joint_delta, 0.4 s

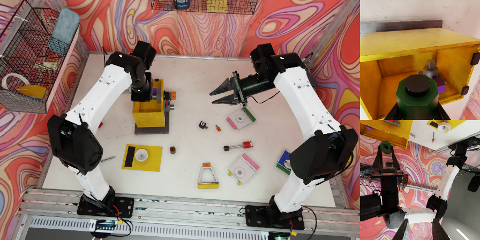R joints 15 105 105 -80 -68 85, 307 -58 289, -18 91 -38, -93 -29 -24, 26. L joints -20 103 100 -70 -4 -113, 380 183 184, 29 -2 -96, 95 7 29, 36. Camera -87 24 853, 48 3 -88, 6 -100 0

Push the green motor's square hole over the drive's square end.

R500500500500500500501 L513530537487523499464
